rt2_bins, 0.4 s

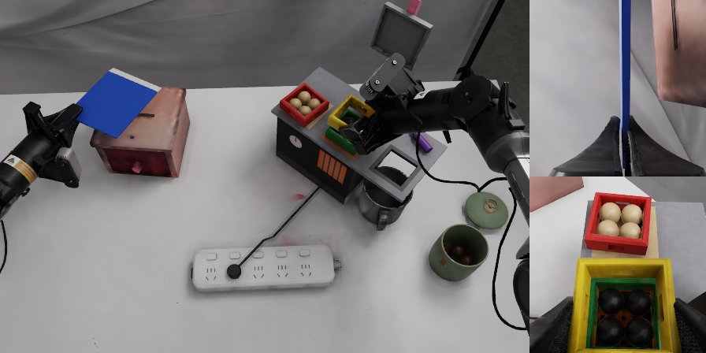R 494 -157 206, 46 53 -71, 75 -66 -1, 63. L 546 335 165, 89 -46 -8, -6 5 -100, 4. Camera 8 6 847, 51 -1 -86, -2 -100 0

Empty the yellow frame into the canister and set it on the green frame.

0 127 128 128 128 130 130 120 132 128 120 129 129 129 255
